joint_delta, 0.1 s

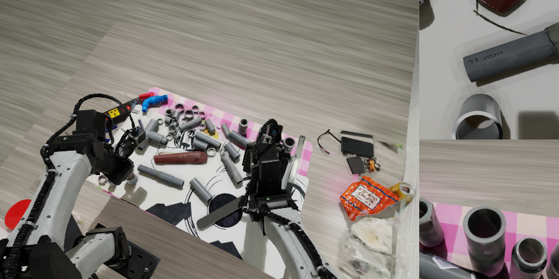R joints 35 97 54 10 19 11, 416 -9 140, 84 18 -52, 22 -98 1, 65. L joints 32 67 45 -57 11 44, 199 317 103, 27 -6 -96, -22 -98 0, 21. Camera 57 -16 813, 41 21 -89, 45 -89 0

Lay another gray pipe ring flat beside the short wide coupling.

R502506494530514509499 L597452393556534635479
